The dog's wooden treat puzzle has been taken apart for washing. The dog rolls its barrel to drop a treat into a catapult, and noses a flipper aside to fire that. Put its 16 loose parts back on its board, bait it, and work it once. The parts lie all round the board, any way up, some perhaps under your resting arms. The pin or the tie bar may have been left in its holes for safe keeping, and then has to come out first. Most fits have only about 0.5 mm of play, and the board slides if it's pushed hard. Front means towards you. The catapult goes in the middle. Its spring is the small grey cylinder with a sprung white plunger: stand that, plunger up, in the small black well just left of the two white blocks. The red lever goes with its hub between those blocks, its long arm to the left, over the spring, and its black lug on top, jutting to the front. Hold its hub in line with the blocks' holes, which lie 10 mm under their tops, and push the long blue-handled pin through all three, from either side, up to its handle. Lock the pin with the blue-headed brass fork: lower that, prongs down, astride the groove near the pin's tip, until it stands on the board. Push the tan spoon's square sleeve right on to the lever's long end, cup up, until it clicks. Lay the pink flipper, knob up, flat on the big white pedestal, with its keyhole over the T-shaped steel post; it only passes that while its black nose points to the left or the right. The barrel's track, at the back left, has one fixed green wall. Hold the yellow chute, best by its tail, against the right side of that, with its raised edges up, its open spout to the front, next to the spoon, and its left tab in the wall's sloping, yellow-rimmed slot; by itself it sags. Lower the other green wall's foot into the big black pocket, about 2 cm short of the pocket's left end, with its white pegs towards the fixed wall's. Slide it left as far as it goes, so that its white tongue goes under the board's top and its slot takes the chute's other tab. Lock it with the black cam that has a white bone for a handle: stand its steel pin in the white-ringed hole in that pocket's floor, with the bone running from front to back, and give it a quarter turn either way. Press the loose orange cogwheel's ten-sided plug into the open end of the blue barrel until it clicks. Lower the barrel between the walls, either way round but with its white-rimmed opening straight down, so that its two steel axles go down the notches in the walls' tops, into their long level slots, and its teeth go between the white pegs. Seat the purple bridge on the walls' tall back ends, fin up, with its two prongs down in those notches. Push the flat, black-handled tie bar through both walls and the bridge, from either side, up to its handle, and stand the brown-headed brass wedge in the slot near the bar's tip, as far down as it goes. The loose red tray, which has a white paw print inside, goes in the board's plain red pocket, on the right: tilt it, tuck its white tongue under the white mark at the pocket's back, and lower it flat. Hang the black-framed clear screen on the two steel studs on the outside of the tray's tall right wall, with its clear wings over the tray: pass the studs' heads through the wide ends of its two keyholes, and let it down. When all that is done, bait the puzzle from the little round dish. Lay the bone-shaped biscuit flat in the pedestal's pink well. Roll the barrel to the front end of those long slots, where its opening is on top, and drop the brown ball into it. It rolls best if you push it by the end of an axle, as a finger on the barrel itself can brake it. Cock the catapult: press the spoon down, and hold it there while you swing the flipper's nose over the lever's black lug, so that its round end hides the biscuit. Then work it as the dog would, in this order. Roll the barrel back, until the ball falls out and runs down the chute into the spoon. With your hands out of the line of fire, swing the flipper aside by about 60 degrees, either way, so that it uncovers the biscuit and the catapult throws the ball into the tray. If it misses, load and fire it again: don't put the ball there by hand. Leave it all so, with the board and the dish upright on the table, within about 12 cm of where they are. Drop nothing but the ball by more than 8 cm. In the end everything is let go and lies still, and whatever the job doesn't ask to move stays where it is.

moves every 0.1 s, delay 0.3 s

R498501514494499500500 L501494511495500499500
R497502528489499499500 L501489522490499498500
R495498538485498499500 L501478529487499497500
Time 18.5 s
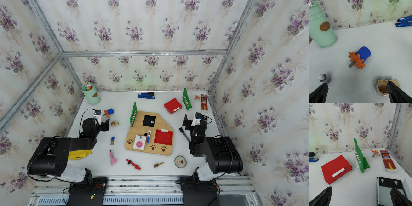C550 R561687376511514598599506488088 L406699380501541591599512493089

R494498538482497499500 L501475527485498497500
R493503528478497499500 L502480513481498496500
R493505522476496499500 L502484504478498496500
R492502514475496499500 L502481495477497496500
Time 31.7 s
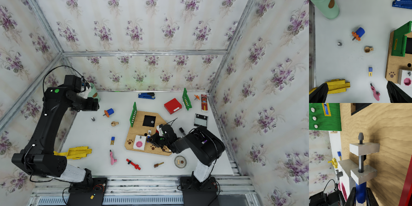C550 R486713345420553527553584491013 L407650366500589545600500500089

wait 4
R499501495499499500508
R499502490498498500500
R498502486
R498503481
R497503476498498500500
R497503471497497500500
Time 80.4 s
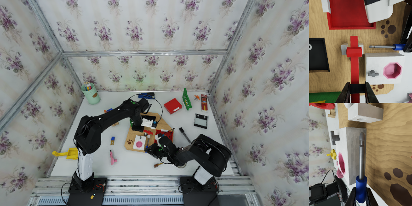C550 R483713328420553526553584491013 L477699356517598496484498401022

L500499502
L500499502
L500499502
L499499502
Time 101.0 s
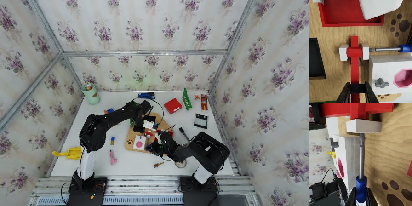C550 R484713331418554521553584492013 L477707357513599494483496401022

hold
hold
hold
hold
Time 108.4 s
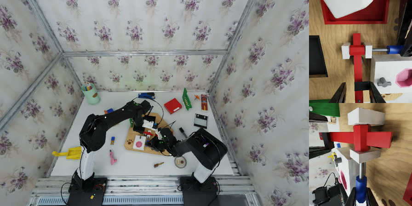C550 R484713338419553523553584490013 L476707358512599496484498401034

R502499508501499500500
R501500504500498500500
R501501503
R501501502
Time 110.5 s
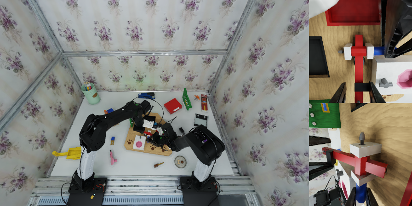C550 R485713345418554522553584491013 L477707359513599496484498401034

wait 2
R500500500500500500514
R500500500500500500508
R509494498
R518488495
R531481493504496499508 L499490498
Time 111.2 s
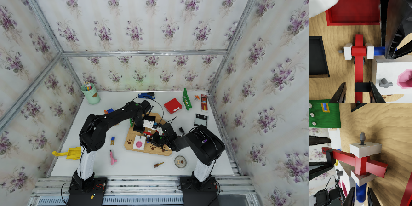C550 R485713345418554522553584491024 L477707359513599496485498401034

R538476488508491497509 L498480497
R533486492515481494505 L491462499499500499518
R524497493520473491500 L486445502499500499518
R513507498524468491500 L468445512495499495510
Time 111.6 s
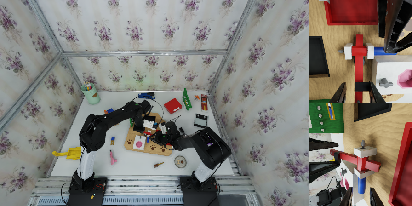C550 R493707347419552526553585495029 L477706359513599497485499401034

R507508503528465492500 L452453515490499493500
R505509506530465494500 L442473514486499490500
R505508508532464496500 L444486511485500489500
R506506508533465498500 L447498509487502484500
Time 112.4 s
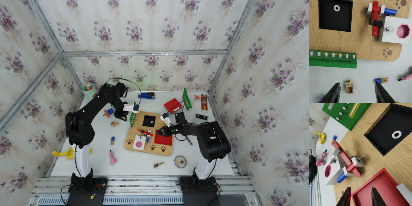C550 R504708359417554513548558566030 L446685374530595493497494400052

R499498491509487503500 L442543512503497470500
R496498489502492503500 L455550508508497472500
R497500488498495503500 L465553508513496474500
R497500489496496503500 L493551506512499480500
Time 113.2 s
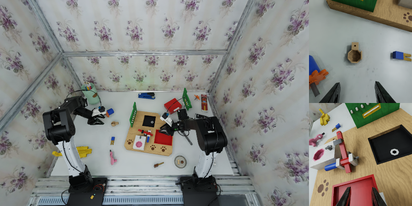C550 R506709361415552509532537587030 L408708379565576506514496401052

R497499492495498503500 L511506502500501493500
R497499492495498503500 L511506499498501494500
R497499492495498503500 L511507497497501494500
R497499491495498503500 L511507496497501494500
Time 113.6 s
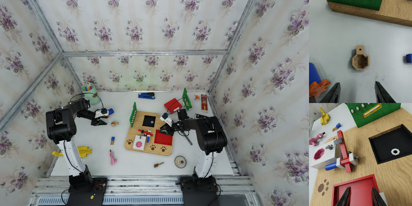C550 R506709361415552509531537588030 L410711382566574510512503401052

R497499491495498503500 L512506496496501494500
R497500492495499503500 L512506496496501494500
R498500493496499502500 L511505496496501494500
R498500494496499502500 L511505496496501494500
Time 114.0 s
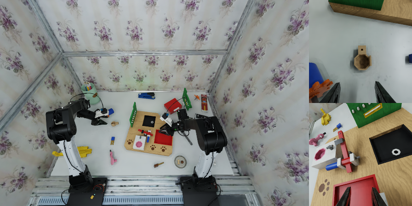C550 R506709361414551508531538587030 L410711382566574511512504401052

R498500494496499502500 L511505496496501494500
R498500494496499502500 L511505496496501494500
R498500494496499502500 L511505496496501494500
R498500494496499502500 L510505496496501495500
R498500495497499501500 L508505496497501496500
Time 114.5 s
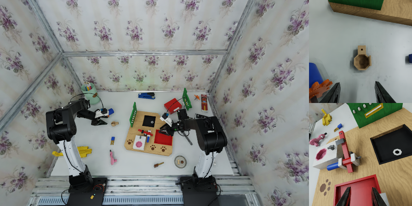C550 R506709361414551508530538587030 L410711382567574511512504401052

R499500496 L505502497498501497500
R499500498 L503500498
L502500497
L502500497
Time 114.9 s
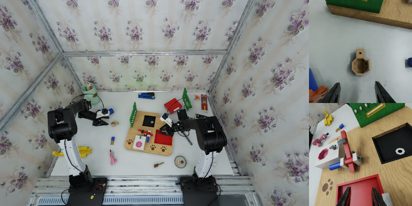C550 R506709360414550506529541587030 L412712382569571509511502401052

L502501498
L501501498
L501501498
L501501498
L501501498
L501501498
L501500498
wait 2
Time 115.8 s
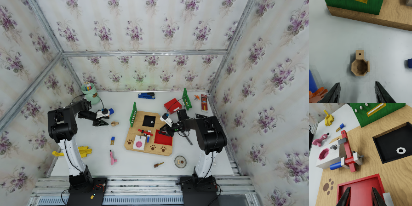C550 R506709359413550506529541586030 L413712381570571508512500401052

hold
hold
L507505501
L512510501
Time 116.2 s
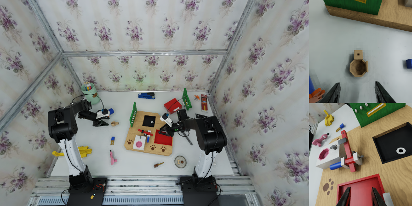C550 R506709359413550506529541586030 L413713381570571508511500401052

L516513502
L514515502
L508511504
L505510504
L504510503
L506510503
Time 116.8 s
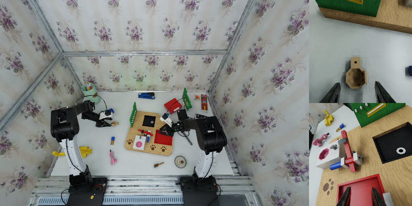C550 R506709359413550506529541586030 L418716380571570506509500400052

L507511503
L507511503
L505509502
L503507502
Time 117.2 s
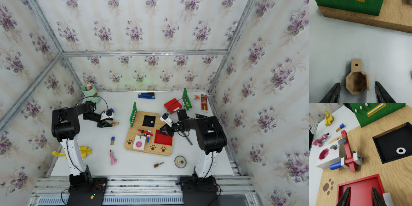C550 R506709359413550506529541586030 L419717381570571507510500400052

L502506502
L502506501
L502505500
L501505500
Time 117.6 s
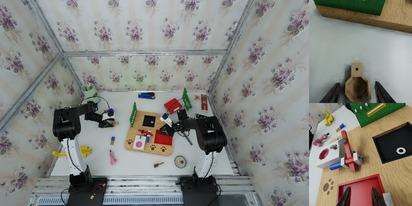C550 R506709359413550506529541586030 L421719381570571507510500400052

L501504500
L501504501
L501504501
L500504500
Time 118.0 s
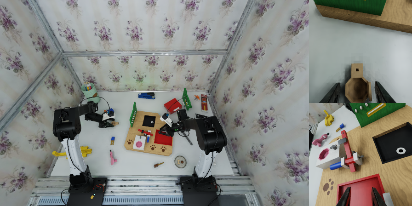C550 R506709359413550506529541586030 L421719381570571507510500401052

L500504500
L500504500
L500504500
L501504500
L500503501
L500502501
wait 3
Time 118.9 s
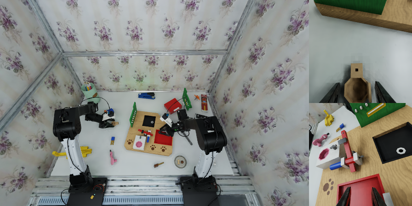C550 R506709359413550506529541586030 L421720381570571508511500401052

hold
L500501501501500500460
L501501500500500500460
L501501500500500500466
L500501500500500500466
L500501500500500500466
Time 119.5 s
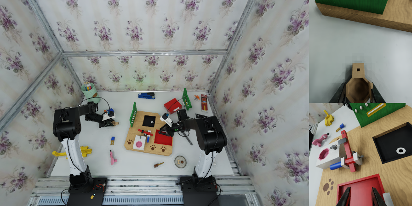C550 R506709359413550506529541586030 L421720382570571508511501401034

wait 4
L500490499
L500480499
L507463496499502503490
L514445493499504505490
L532436485500509514490
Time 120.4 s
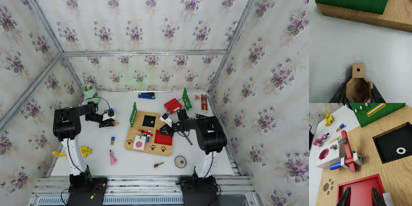C550 R506709359413550506529541586030 L421720381571570508511500401034

L545437475501513521490
L550452466500514525490
L545468463499512527490
L534481469501508526490
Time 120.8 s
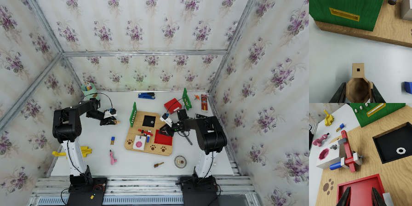C550 R506709359413550506529541586030 L431706377566575501502500400034

L528486474503505524490
L524490482505502519490
L522493488506500515490
L518497494506498511490
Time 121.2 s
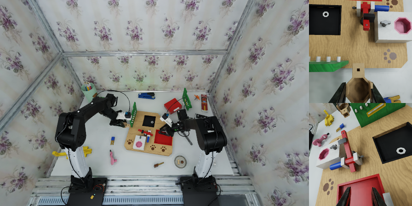C550 R506709359413550506529541586030 L450700365547588490484497401034

L515499500506497507490
L506497505506496504490
L500494508506496503490
L496493508506497503490
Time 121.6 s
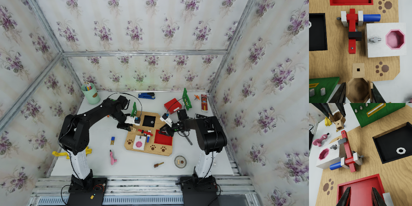C550 R506709359413550506529541586030 L459702359537592489481496402034

L495493508506498502490
L496492507505499502490
L496492506505499502490
L496492506505499502490
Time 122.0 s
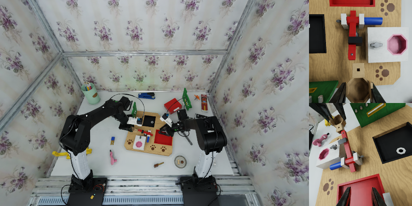C550 R506709359413550506529541586030 L460702359536593490484496401034

L496492506505499502490
L496492506505499502490
L496492506505499502490
L496492506505499502490
L496492506505499502490
L496492506505500502490
L497491506505500501490
L498491505505500500490
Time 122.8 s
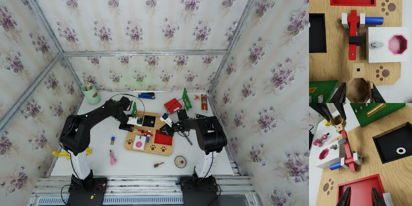C550 R506709359413550506529541586030 L460702359536593490484496401034

L499491505504500500490
L499491504504500500490
L499492503503500500490
L499492503503500500490
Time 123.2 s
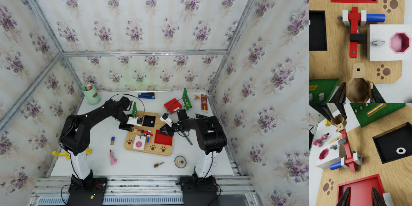C550 R506709359413550506529541586030 L459702360535593492484497401034

L499492503503500500490
L499492503503500500490
L499492503503500500490
L499492503503500500490
L499492503503500499490
L500494503
L500496502
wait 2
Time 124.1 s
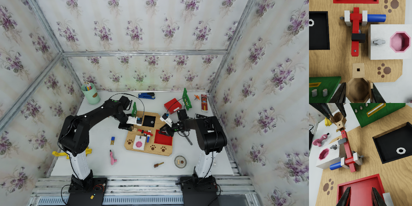C550 R506709359413550506529541586030 L459700360535594494485499401034

hold
L503499503500501501490
L505499504500503502490
L506499505500503502490
L507503502499503502490
L506510498497502502490
L503513497496502503490
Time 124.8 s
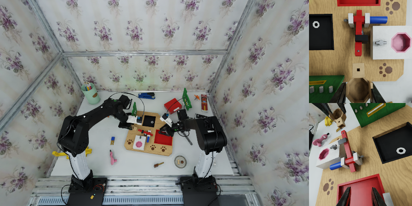C550 R506709359413550506529541586030 L460698362535593497484503401034

L502512498496501502490
L501510499497501502490
L501509499497501502490
L501509500497501502490
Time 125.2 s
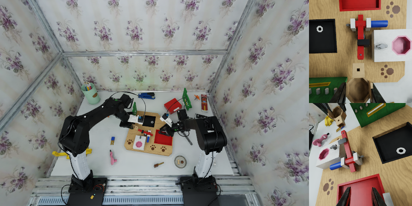C550 R506709359413550506529541586030 L462698362535594496483502402034

L501509499497501502490
L501509499497501502490
L501509499497501502490
L501509499497501501490
L501509499
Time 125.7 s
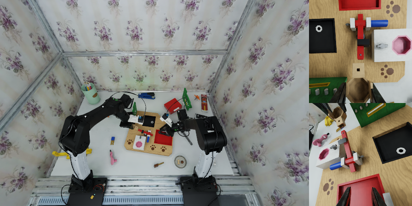C550 R506709359413550506529541586030 L462698362534594496483502402034

L501509499
L501509499
L501509499
L501509499
L501508499
L501504500
hold
L502498500
hold
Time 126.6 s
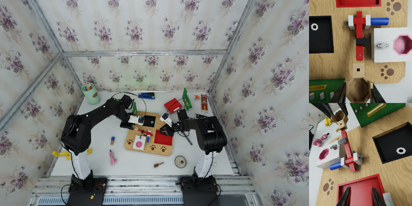C550 R506709359413550506529541586030 L461701362533594494483500402034

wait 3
L501501498
L502502497
L501502497
L501502498
L500502498
L500502498
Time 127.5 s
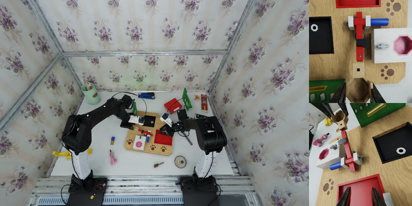C550 R506709359413550506529541586030 L462700362533594494482500402034

L500502499
L500502498
L500502499
L500502498
L500502498
L500502499
L500502499
L500502499
L499502499
L500502499
L499502498
L499502498
L499502498
L499502498
L499502498
L499502498
L499502498
L499502498
L499502498
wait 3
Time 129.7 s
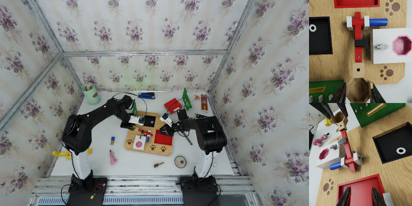C550 R506709359413550506529541586030 L462701361533594493482499402034

hold
hold
hold
hold
L500499501
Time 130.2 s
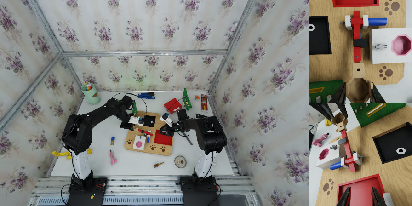C550 R506709359413550506529541586030 L462701361533594493481499402034

L499499502
L499499502
L499499502
L500499501
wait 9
L500499502
L500499502
L500499502
L500499502
hold
hold
hold
hold
L503501499
L506502498
L505502498
L506503498
L507505497
L507505497
L507504497
L505504497
L504504498
